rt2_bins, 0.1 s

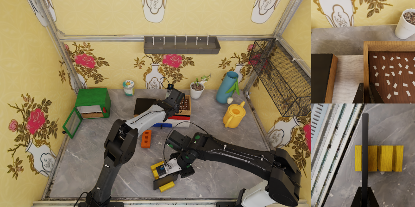R 130 -20 118, -15 30 -94, 92 39 -2, 6. L 500 -15 143, 74 -7 -67, -9 -100 0, 7. Camera -130 61 894, 65 0 -76, 0 -100 0

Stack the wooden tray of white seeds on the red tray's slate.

0 128 128 128 128 128 128 255 128 128 129 128 128 128 255
